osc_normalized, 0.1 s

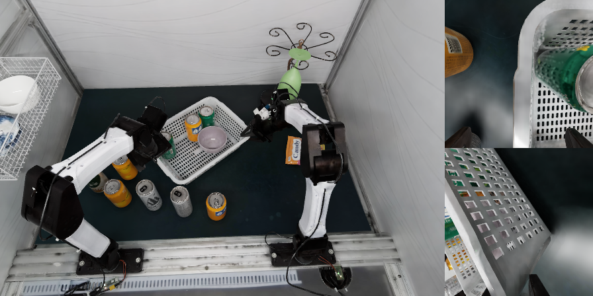R 414 -153 90, 10 73 -68, -15 -66 -73, 21. L 316 180 124, 29 7 -95, 60 -79 13, 81. Camera -151 -40 892, 54 -2 -84, -4 -100 0

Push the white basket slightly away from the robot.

[0.000, 0.000, 0.000, 0.000, 0.000, 0.000, 1.00, 0.007, -0.001, -0.018, -0.003, -0.003, 0.005, -0.84]
